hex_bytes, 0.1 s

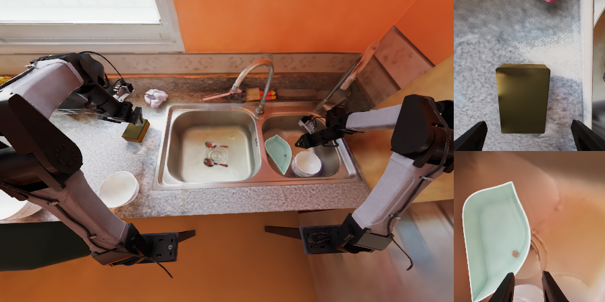R 382 650 360, -36 91 20, 90 28 34, 31. L -370 479 359, 4 99 13, 99 -2 -15, 92. Camera 741, 2 90 44, 100 -2 0

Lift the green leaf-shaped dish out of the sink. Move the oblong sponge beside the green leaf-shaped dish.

80980C81580C8057F9AC08087FB80D800800800000
